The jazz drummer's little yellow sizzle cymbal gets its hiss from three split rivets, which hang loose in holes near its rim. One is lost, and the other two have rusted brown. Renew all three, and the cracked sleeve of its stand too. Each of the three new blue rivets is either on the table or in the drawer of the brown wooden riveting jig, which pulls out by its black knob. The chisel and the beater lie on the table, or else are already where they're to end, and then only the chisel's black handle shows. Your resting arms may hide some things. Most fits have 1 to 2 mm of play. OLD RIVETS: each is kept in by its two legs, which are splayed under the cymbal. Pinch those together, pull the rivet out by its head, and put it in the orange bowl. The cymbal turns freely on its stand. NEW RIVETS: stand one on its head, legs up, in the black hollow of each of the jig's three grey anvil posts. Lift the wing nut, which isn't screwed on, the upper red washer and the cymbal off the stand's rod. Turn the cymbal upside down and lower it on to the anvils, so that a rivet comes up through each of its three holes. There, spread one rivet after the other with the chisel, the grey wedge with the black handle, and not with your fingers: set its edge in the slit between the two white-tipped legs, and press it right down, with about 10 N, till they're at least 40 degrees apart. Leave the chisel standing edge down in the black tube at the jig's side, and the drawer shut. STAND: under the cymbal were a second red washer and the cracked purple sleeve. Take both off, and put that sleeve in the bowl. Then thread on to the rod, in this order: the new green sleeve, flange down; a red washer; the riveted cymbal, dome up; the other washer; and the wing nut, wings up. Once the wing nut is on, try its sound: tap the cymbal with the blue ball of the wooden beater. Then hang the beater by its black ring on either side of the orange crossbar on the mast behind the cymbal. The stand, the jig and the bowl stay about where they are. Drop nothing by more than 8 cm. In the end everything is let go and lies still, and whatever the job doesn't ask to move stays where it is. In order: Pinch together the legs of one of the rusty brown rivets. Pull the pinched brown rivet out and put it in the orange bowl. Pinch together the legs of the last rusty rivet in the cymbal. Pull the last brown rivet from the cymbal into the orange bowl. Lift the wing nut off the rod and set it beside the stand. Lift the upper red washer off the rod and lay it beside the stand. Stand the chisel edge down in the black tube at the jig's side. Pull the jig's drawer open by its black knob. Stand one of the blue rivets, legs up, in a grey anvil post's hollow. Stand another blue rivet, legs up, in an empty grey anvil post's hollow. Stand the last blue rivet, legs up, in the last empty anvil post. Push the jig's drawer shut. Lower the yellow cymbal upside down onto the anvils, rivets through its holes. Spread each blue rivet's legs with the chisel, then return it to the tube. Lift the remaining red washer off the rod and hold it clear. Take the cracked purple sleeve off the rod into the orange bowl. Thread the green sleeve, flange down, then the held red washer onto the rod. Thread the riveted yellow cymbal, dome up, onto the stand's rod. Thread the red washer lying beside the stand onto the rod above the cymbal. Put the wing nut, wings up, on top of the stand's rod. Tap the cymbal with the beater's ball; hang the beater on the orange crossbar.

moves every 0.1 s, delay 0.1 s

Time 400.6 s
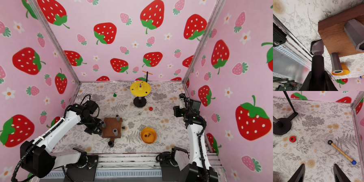C550 R571675356493566575599500510052 L442689314535592481543502590022

L536489476493497481490
L527490485496496484490
L520498491497496487490
L516504494498497490490
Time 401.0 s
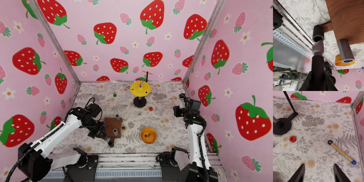C550 R571675356493566575599500510052 L449688309543587477543503590022

L514507494498498491490
L514505496499498491490
L513504497500498491490
L513503497500499492490
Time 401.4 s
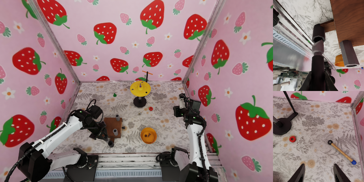C550 R571675356493566575599500510052 L450692308545586476542504591022

L512503496500499492490
L512502496500499492490
L511502496499499492490
L510498496500499492490
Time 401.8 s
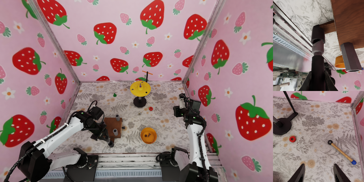C550 R571675356493566575599500510052 L451694307546585476542503591022

L510496496500499492490
L509495496499499493490
L508495496499499493490
L508494496499499493490
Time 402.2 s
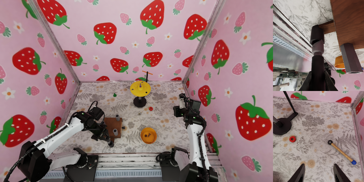C550 R571675356493566575599500510052 L452695308546585476542502591022

L508494495499499493490
L507495496499499494490
L505496497499500495490
L503498499
